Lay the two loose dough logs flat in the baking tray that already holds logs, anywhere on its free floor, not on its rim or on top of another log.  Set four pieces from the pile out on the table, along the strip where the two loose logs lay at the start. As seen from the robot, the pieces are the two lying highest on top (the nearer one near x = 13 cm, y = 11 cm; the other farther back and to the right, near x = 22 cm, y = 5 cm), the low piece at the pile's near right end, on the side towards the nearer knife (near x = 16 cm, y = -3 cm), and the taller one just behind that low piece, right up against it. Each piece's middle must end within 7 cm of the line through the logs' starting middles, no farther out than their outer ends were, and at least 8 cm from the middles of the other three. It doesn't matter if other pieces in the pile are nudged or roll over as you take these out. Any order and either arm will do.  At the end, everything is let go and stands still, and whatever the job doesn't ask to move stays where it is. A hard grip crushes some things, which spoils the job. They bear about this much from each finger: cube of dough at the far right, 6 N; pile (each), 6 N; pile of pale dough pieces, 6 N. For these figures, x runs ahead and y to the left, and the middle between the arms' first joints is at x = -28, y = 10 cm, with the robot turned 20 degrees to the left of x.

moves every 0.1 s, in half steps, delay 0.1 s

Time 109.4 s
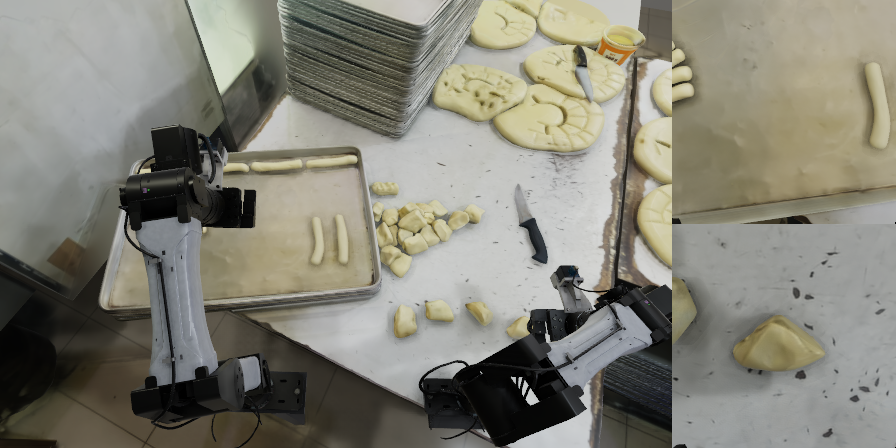C558 R608693307503596528600498497094 L445646351503587549600498497095

R487484491
R496484494
R500484496
R502484498
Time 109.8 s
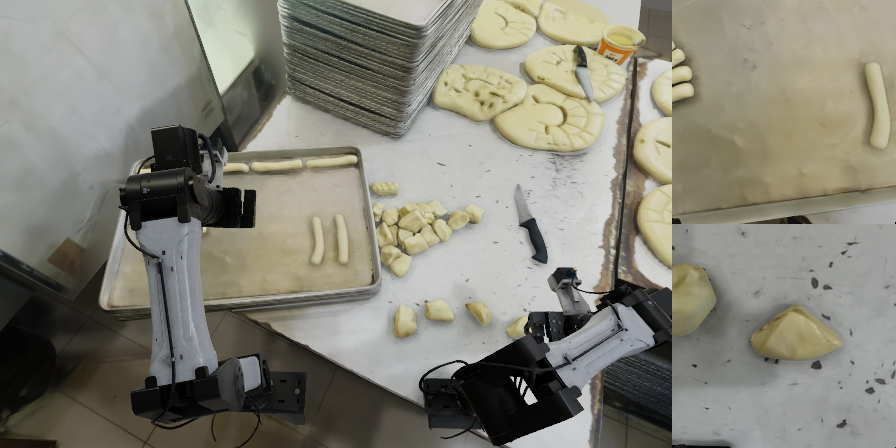C558 R605693305499596527600502498094 L445646351503587549600498497095

R502486498
R502490500
R502496500
hold
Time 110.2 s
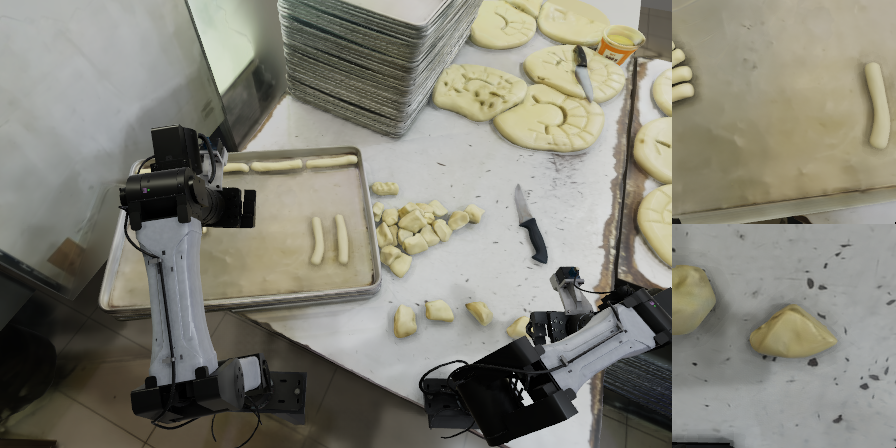C558 R606691305501596527600500498094 L445646351503587549600498497095

hold
hold
hold
hold
